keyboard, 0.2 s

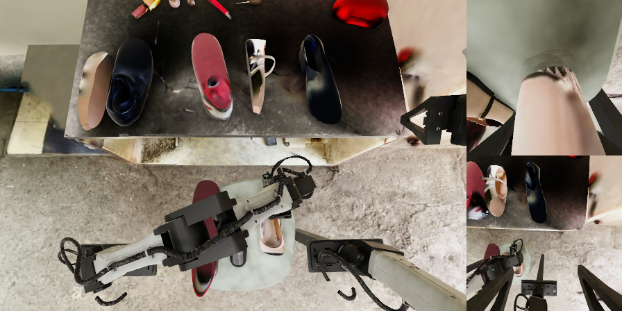R 345 333 145, -4 91 42, 100 2 6, 93. L 129 748 -29, 3 94 -34, 100 0 8, 64. Camera 638, 1 97 23, 100 -1 0

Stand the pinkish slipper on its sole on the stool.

L> x28
